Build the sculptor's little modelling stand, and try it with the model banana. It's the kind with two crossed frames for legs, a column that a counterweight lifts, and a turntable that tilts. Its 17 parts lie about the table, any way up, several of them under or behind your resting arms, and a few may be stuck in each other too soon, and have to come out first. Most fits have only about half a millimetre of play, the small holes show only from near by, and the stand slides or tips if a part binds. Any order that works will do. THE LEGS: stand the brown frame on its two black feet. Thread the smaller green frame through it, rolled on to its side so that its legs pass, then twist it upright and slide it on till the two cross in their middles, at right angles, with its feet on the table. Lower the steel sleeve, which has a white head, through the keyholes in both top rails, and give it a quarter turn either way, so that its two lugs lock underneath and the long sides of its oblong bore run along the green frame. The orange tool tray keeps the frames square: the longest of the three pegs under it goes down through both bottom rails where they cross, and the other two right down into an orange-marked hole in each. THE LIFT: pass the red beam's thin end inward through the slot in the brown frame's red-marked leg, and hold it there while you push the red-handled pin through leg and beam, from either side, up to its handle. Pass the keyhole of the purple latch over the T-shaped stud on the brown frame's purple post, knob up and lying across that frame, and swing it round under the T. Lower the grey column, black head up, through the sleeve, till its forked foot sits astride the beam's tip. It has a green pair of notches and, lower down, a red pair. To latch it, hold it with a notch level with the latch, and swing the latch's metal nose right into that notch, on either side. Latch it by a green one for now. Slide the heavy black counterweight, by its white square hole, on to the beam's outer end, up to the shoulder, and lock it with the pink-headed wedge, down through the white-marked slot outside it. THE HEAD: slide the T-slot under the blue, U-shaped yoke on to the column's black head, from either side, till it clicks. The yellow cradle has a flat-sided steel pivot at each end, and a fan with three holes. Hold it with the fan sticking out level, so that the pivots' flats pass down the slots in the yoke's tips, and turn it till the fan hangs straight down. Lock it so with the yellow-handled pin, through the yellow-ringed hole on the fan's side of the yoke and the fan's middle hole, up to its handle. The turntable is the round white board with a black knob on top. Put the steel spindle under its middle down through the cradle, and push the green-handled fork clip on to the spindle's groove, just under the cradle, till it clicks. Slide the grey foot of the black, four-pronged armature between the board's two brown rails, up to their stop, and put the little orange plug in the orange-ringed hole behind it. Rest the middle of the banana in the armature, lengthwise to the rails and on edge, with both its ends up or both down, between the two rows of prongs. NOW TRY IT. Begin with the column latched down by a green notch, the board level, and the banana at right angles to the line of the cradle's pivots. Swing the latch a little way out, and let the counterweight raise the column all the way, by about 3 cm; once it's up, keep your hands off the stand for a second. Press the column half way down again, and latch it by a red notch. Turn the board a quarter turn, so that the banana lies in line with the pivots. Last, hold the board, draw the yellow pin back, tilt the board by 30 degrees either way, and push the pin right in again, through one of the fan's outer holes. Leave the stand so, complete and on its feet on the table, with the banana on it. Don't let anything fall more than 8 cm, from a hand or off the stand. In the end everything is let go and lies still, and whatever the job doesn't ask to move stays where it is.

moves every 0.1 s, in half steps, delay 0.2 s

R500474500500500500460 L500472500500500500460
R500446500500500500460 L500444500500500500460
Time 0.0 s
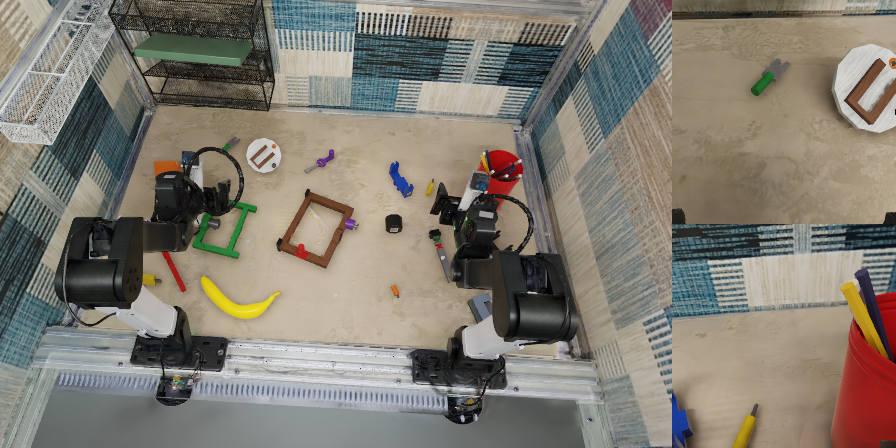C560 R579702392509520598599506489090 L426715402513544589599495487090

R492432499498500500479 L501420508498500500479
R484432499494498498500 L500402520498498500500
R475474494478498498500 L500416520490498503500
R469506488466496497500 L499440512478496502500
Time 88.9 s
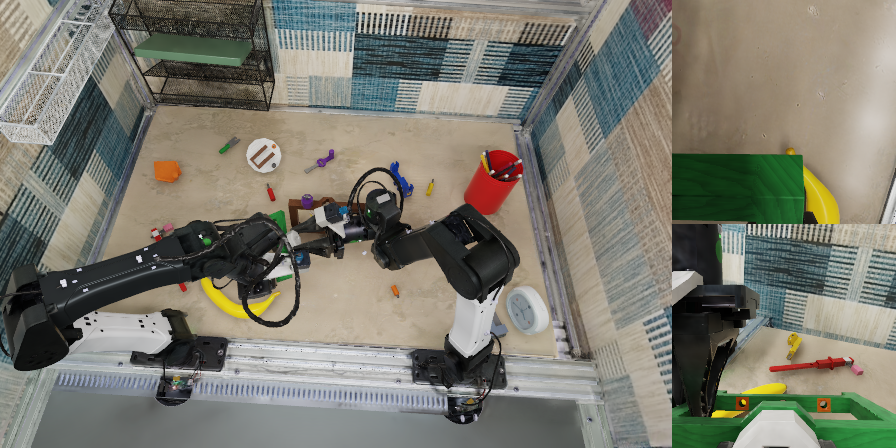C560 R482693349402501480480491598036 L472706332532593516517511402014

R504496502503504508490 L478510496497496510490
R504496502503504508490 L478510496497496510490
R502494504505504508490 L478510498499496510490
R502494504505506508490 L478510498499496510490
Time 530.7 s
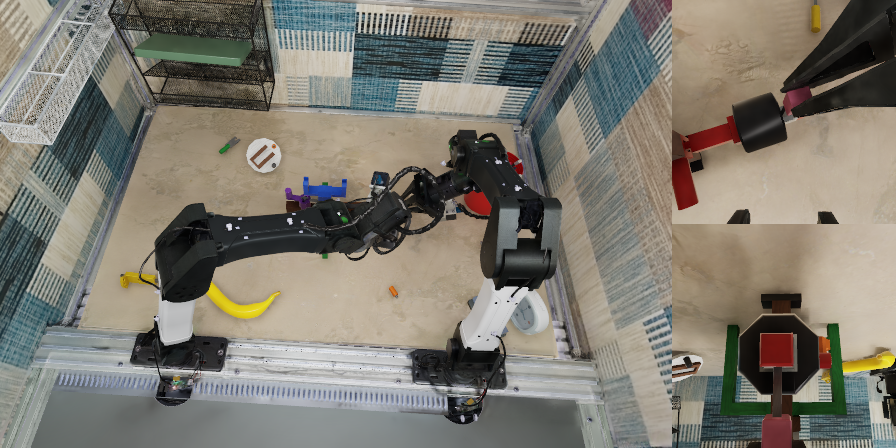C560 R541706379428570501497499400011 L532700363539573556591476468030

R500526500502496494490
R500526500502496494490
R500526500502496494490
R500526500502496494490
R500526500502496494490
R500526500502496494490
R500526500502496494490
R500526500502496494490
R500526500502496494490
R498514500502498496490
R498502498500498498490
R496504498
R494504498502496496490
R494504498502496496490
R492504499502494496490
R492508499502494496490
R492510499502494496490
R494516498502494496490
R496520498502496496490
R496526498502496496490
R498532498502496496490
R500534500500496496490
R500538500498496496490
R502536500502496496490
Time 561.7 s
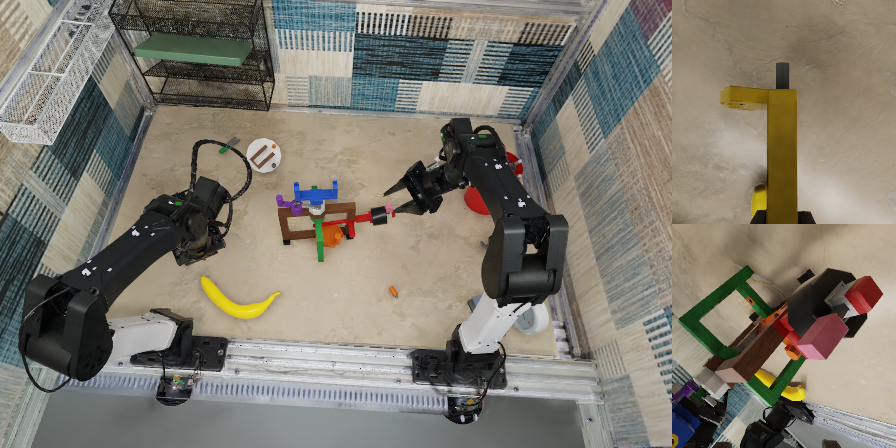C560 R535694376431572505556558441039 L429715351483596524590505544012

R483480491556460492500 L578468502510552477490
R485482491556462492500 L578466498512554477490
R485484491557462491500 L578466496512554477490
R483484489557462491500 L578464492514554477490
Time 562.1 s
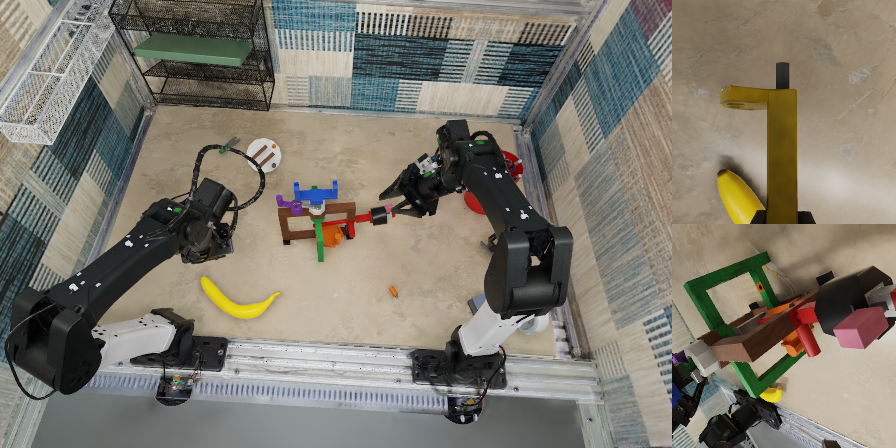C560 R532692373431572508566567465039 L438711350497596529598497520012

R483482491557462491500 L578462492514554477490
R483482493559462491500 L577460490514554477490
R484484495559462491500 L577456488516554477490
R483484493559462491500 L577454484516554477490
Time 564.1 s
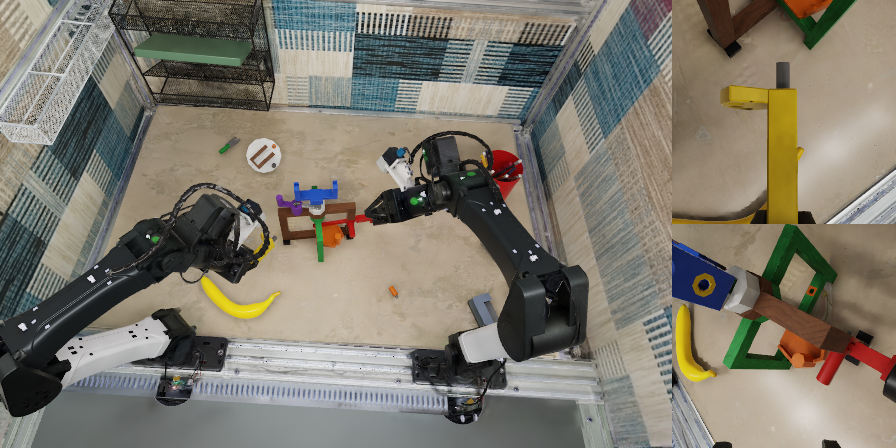C560 R523689366429568519566555551039 L462696338542586529579481442012

R498490502514498499500 L529482508505506486490
R498490502512498499500 L529480508505506486490
R498492504508498499500 L527482508505506486490
L523484508505506490490
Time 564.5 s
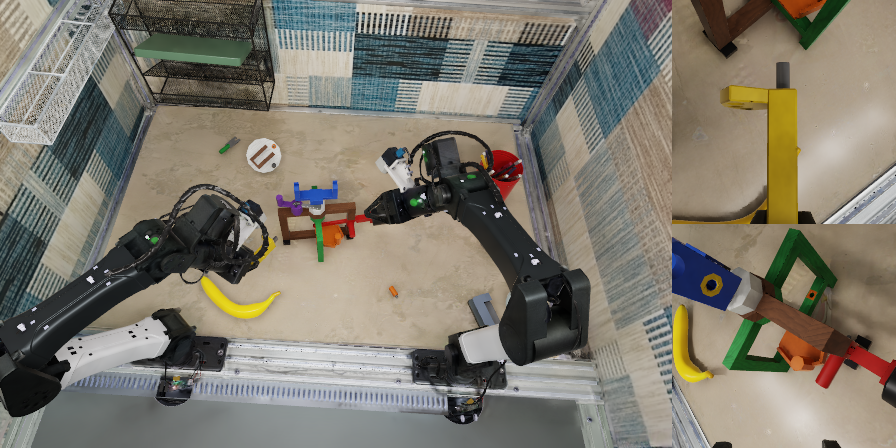C560 R523688366429568521566552554039 L462696337543585529579480442012

L517488507503504492490
L508494505
L502500502
hold
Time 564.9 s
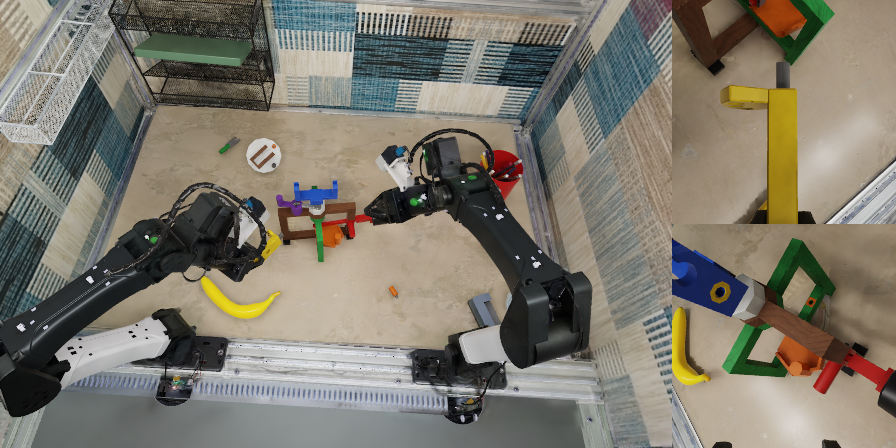C560 R523687366429567523566550556039 L465693338549582529576477439012

L498504500
L498504500
L498504500
hold
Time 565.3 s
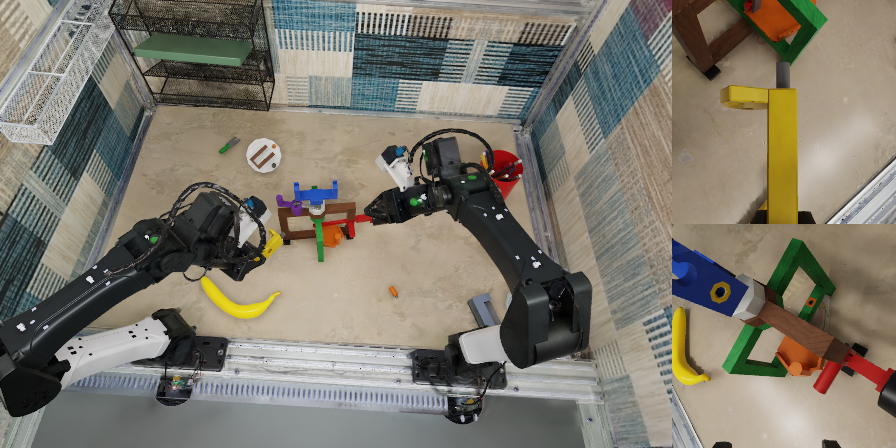C560 R523687366429567523566550557039 L466693338550582529575476438012

R494502494512492499500
R487502491526482496500
R483500487536474495500
R481490491546470494500
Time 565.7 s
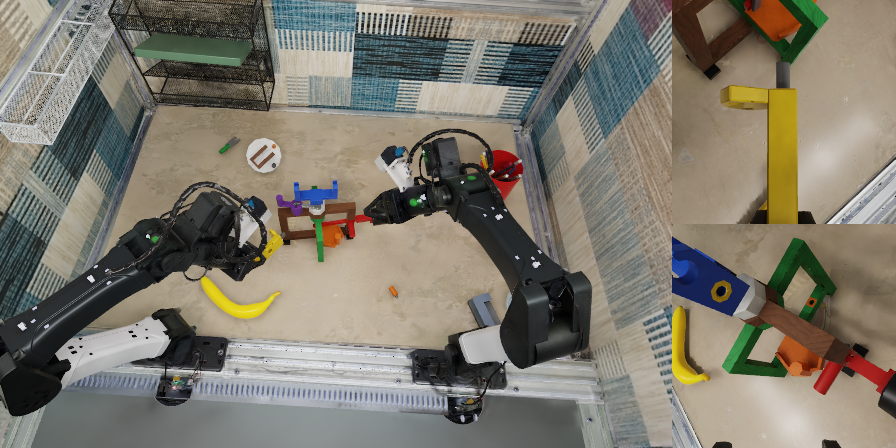C560 R523688365429567522565549559039 L466693338549582529575476438012

R482486497550470496500
R482488497552468496500
R480490498552470496500
R480492498552470496500
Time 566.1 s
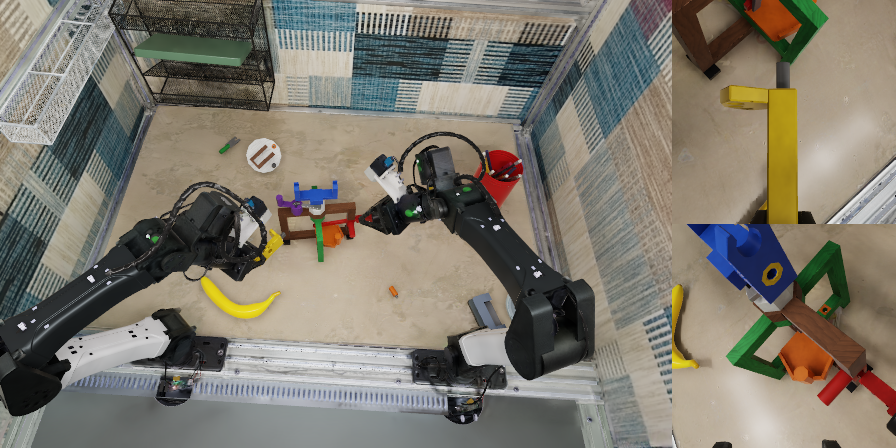C560 R520689362428565523556535575039 L466693338549582529575476438012

R478490498552470496500
R476490500554470496500
R474488500554470496500
R474490500554470498500
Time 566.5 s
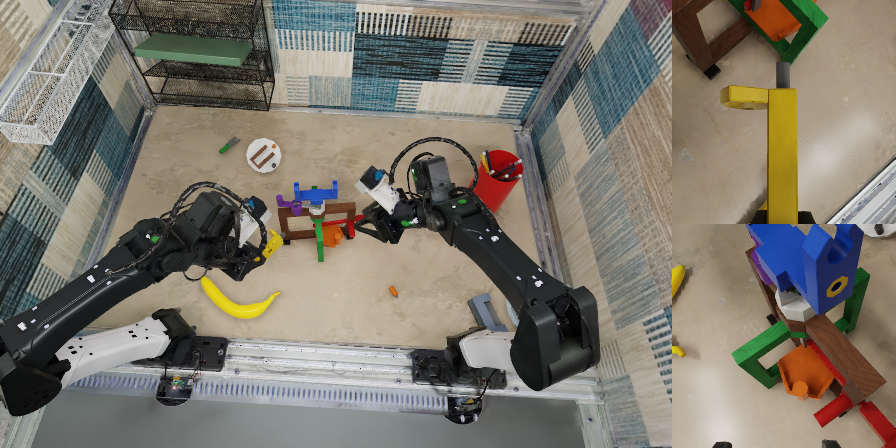C560 R516690360425561525543516589039 L466693338549582529575476439012

R474488500554470498500
R474488500554470498500
R472486498554470500500
R470486498554472500500
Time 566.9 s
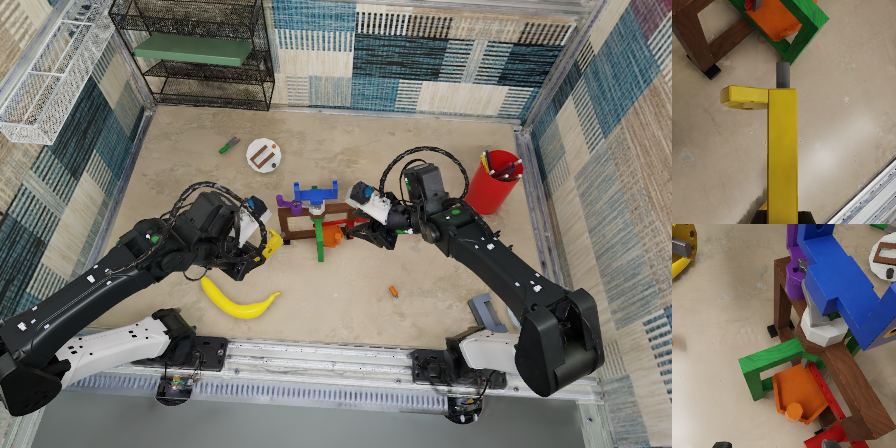C560 R512691358422557526527494596039 L466693338549582529575476439012

R468488497554472500500
R466486497554472502500
R466486499554472502500
R466486499554472504500
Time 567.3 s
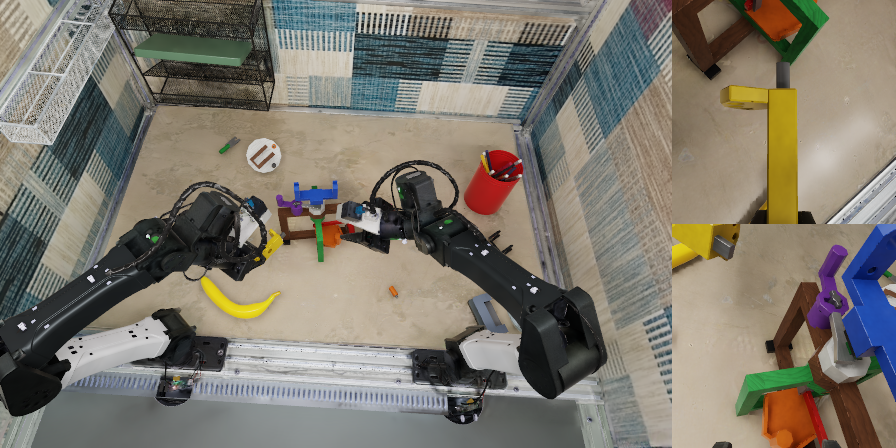C560 R508692356419553526513474596039 L466693338549582529575476439012

R464488497554472504500
R461490495554472504500
R459494491552472504500
R459494491552472504500
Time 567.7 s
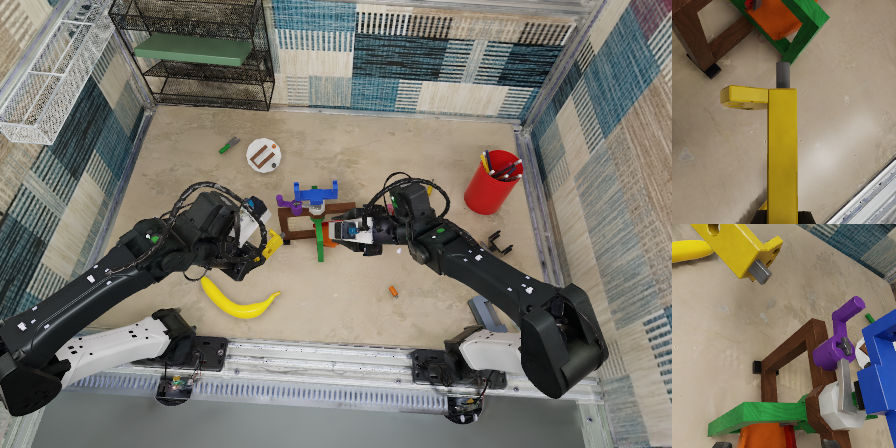C560 R502692354415546525497448586039 L466693338549582529575476439012

R459494489551474506500
R457492489551474506500
R455492486551474508500
R455492486553474508500
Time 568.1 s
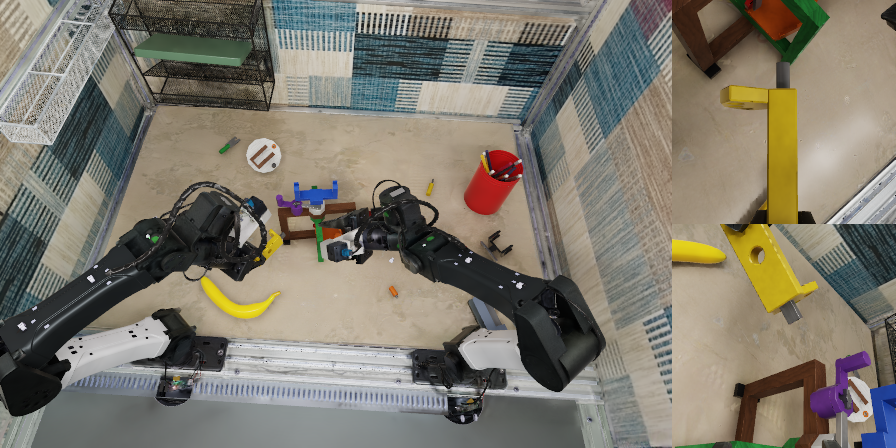C560 R496692351411540522486430570039 L466693338549582529575476439012

R454492482551474508500
R456492481551474510500
R469490488537482509500
R473492490533484509500
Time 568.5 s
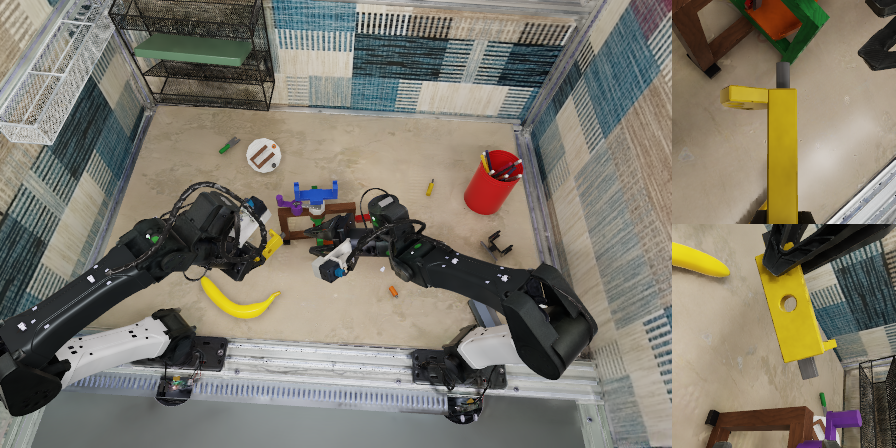C560 R489693347407533517478415549039 L466693338549582529575476439012

R475490488531484510500
R473494484529484508500
R481496487519488507500
R485496489517490507500
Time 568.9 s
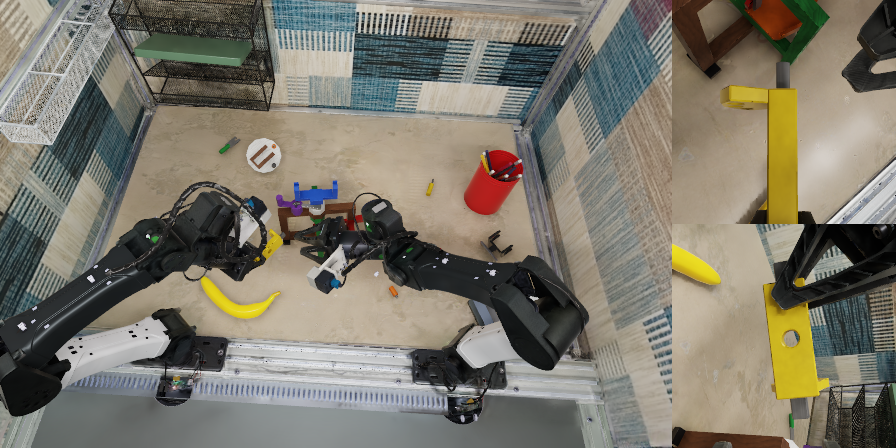C560 R485692345405528514478408532039 L466693338549582529575476439012

R485496489514490505500
R483500485514490505500
R483502485514490505500
R483500487514490505500
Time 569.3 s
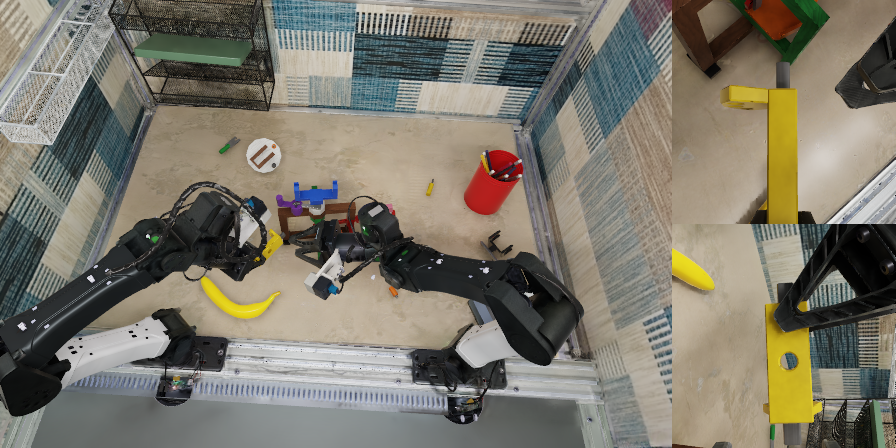C560 R483692344404525512478405522039 L466693338549582529575476439012

R489502491512492505500
R494500494506494504500
R496500498504496504500
R498502498
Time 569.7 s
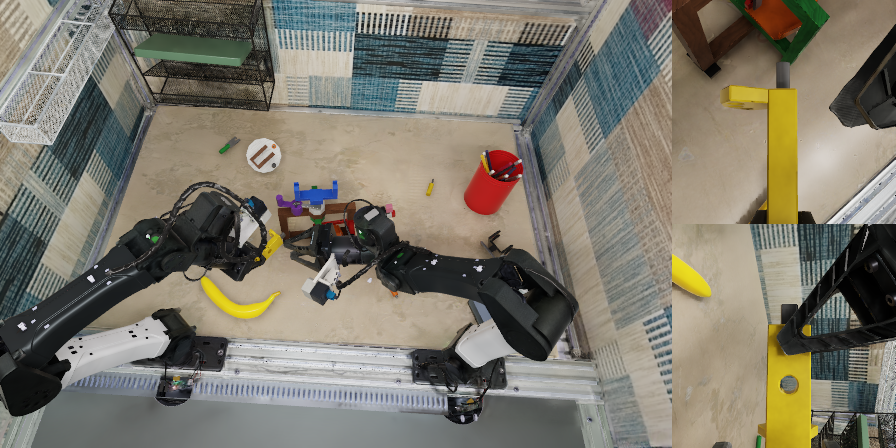C560 R480692342403523510479403515039 L466693338549582529575476439012

R498502498
R498504496
R498504498
hold
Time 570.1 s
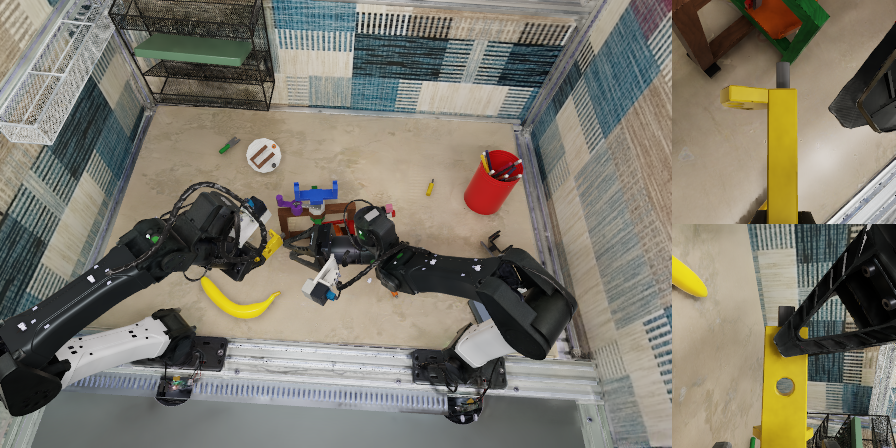C560 R480692342403522509479403513039 L466694338549582529575476439012

hold
hold
hold
hold
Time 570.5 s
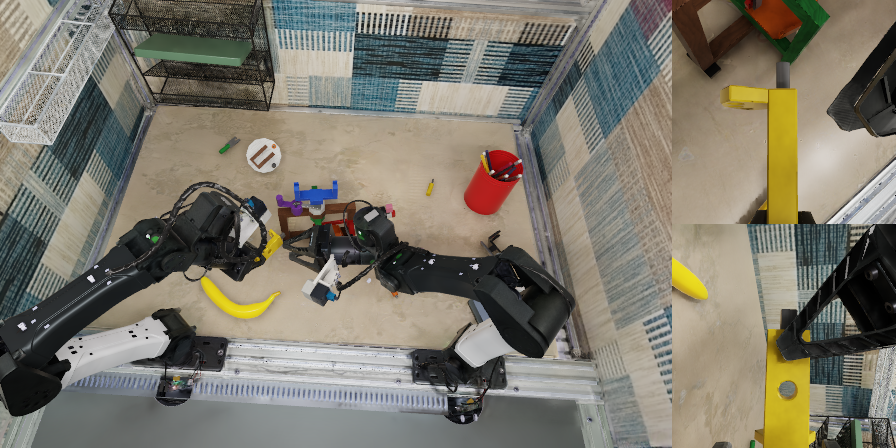C560 R480692342403521508480403512039 L466694338549582529575476439012

hold
R484502501496502500500
R470500502
R464498505496502500500
R463486515498506502500
R468478521502508504500
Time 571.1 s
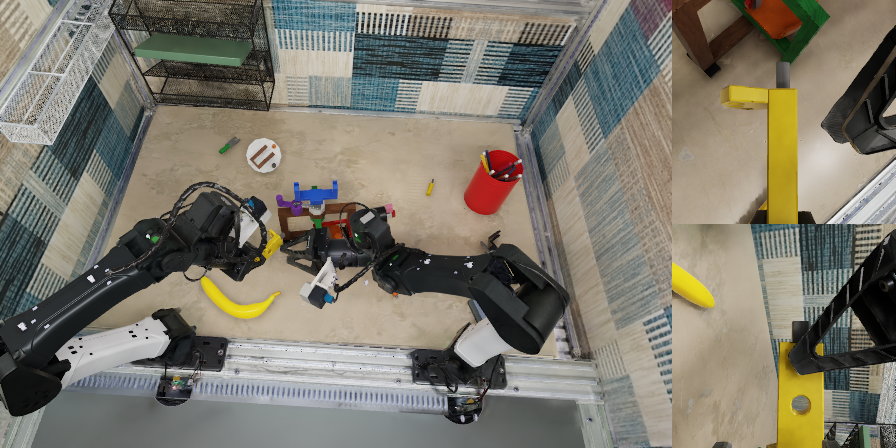C560 R478695340403523506478404515039 L466694338549582529575476439012

R471480518502508504500
R475482516502506504500
R477484516502506504500
R475482516504506504500
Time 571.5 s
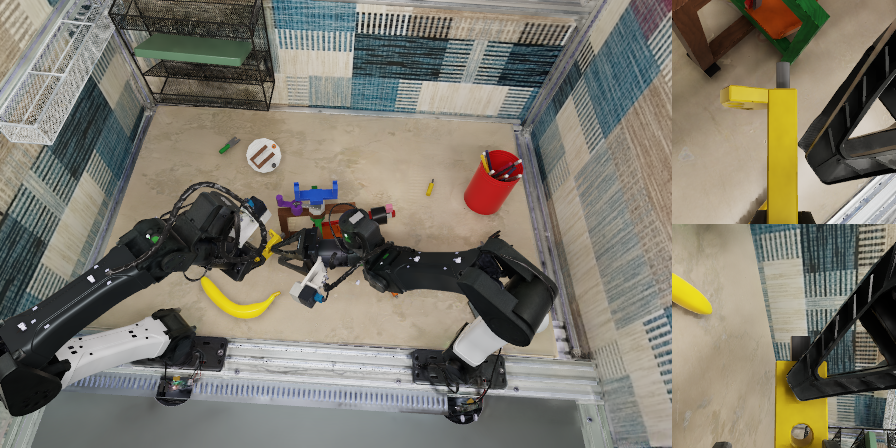C560 R474695341403523506478404516039 L466694338549582529575476439012

R475484516504506504500
R477482516504506504500 L504498498
R483482517504506504500 L506496498
R487480519504508504500 L508494497
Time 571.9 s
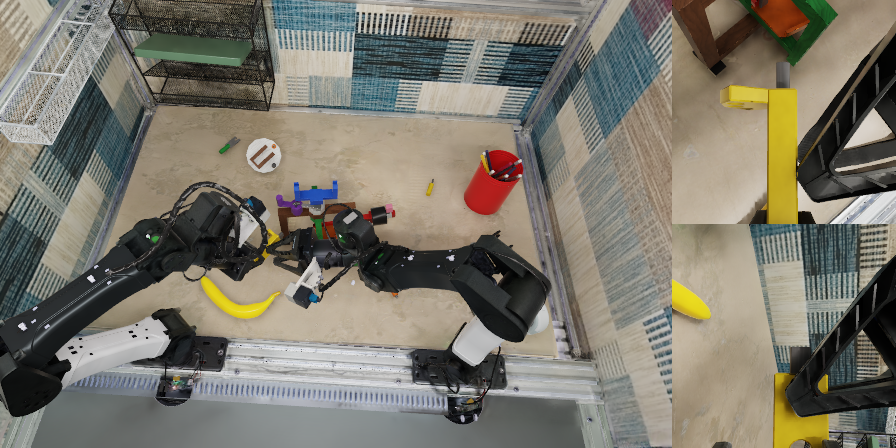C560 R471696340403523505478404517039 L465694338547583530577478440012

R489480519504508504500 L510494497
R489480519504508504500 L510494497
R489480519504508504500 L510494497
R491482519504508504500 L508494497
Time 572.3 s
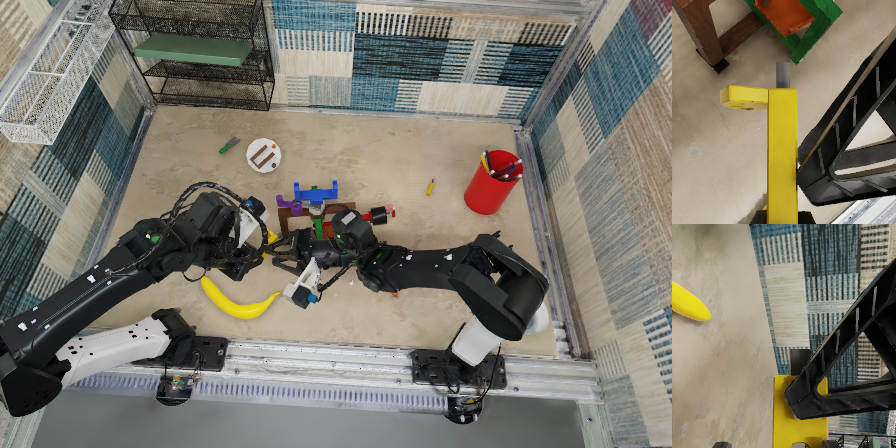C560 R471696340403523505478404517039 L464694339547583530577478440012

R493486517504506504500 L510494495
R500496504 L502498500
R504506496 L494500504
R504506494 L493502507502496504490
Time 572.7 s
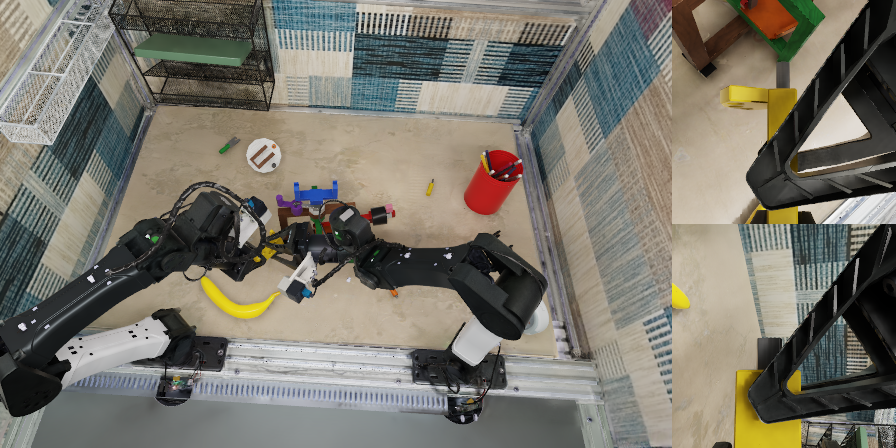C560 R469693343403521509480403515039 L466693338550582528575475439012

R504506494 L492502505502496504490
R504506494 L492502505502496504490
R504506494 L492502505502496504490
R504506494 L494502502
R504506494 L496502502
R504506496
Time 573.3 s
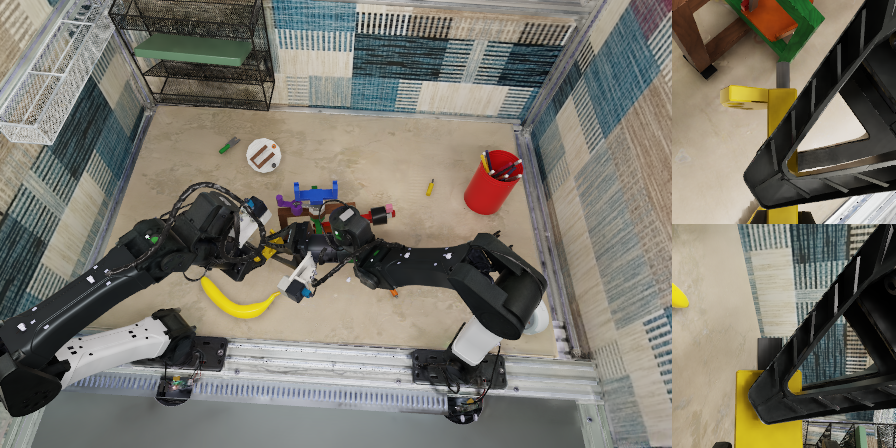C560 R469692343403521510481403515039 L466693338550582529575476438012

R502504498
hold
hold
hold
